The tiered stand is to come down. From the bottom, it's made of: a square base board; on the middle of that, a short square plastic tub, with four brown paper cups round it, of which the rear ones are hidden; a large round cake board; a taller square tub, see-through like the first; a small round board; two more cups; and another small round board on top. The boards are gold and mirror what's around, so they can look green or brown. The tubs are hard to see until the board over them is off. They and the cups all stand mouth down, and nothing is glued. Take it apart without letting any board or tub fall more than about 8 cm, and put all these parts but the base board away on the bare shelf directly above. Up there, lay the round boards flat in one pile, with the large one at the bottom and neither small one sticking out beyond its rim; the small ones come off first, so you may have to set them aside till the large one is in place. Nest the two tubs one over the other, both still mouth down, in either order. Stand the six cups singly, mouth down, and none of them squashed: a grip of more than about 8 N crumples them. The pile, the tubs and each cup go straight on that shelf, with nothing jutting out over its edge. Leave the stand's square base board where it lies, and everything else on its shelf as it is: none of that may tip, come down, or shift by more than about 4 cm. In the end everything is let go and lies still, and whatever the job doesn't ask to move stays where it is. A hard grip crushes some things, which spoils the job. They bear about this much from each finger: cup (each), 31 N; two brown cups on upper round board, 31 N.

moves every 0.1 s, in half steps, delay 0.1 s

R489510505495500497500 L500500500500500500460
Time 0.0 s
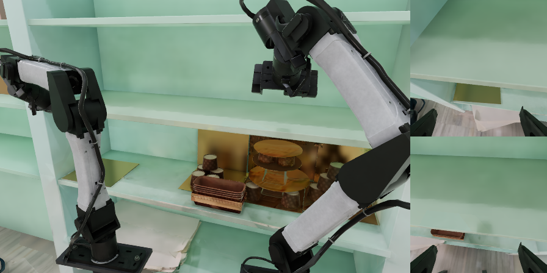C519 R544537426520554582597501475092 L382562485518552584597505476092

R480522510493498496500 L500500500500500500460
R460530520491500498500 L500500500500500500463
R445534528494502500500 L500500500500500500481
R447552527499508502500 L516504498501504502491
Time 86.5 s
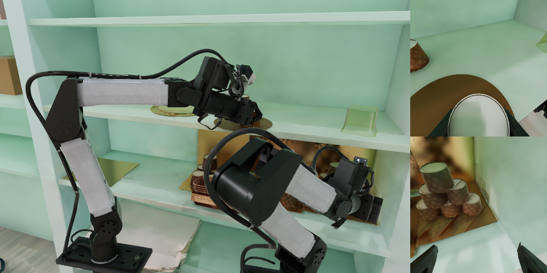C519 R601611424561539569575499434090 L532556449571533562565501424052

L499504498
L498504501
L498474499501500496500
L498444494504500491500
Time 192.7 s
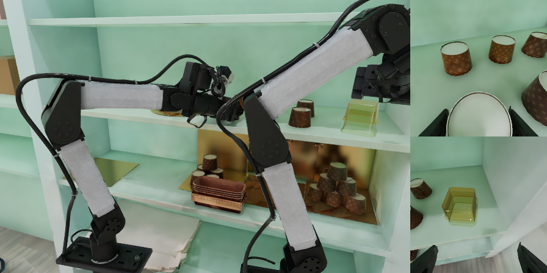C519 R596535405545546576586500449090 L520558469564528572574501433077

hold
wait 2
L491462490504500493500
L482426480510500485500
L470410467510500485500
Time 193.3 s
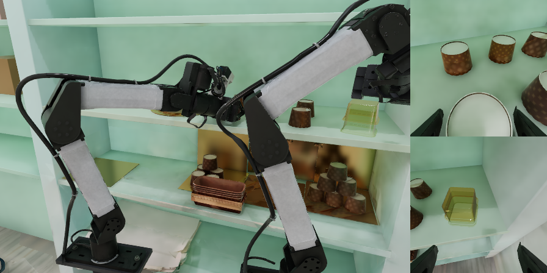C519 R596535405545546576586500449090 L520558468564528572574501433078

L457398456508498485500
L446404442506498490500
L442414435502498493500
L432428428499498496500
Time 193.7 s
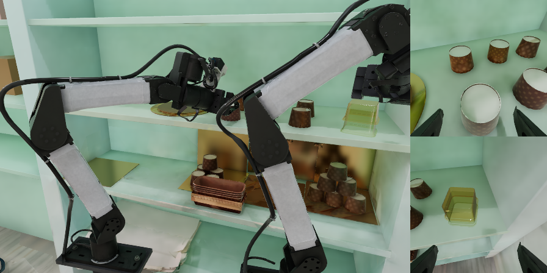C519 R596535405545546576586500449090 L512551460564530571573503432078

L427434425496496499500
L433430432496496495500
L441424444499494490500
L457438464501492487500
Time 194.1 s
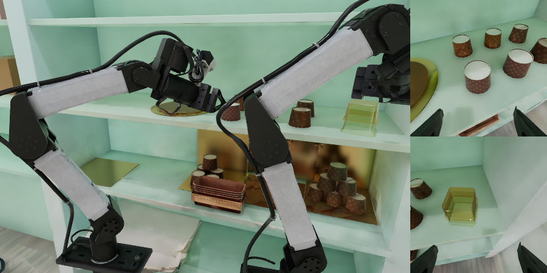C519 R596535405545546576586500449090 L502546448563537568572505431078

L472456481499492490500
L481468493499492490500
L488470495501494489500
L492470494501496489500
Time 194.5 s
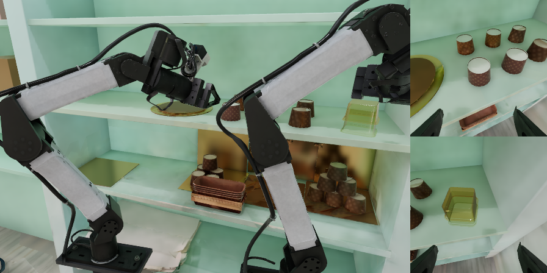C519 R596535405545546576586500449090 L500544446562538569573504432078

L492470494501496489500
L493470496502496491500
L493470496504496491500
L493476498502498491500
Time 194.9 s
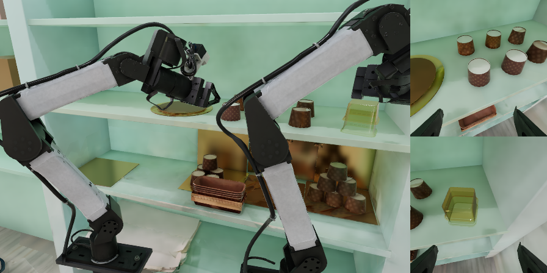C519 R596535405545546576586500449090 L500542446562536570574503433078

L493484498500498494500
L496486499
L498490499
hold
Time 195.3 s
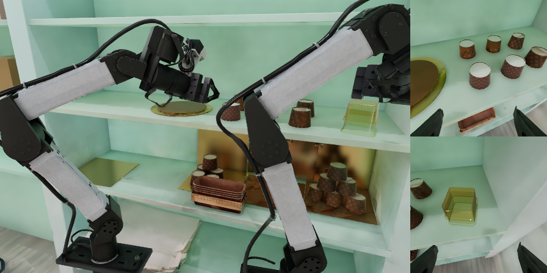C519 R596535405545546576586500449090 L499540446562534571575501434078

hold
hold
hold
hold
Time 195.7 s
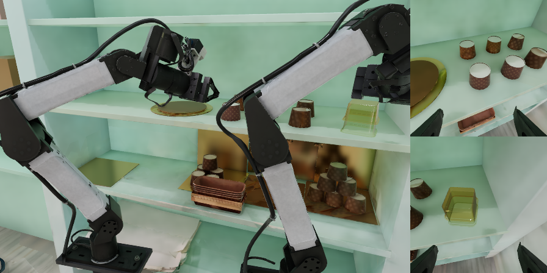C519 R596535405545546576586500449090 L499540446562534571575501434078

hold
hold
hold
hold
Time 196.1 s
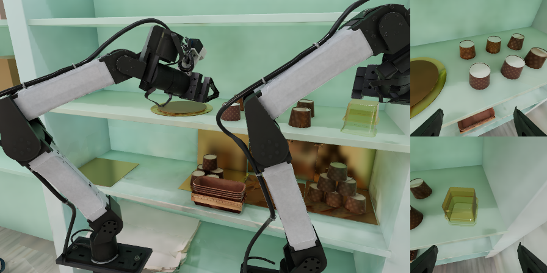C519 R596535405545546576586500449090 L499540446562534571575501434078

hold
hold
hold
hold
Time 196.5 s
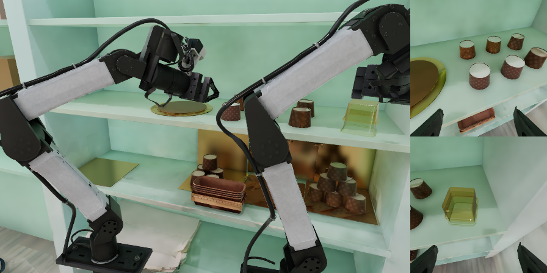C519 R596535405545546576586500449090 L499540446562534571575501434078

done
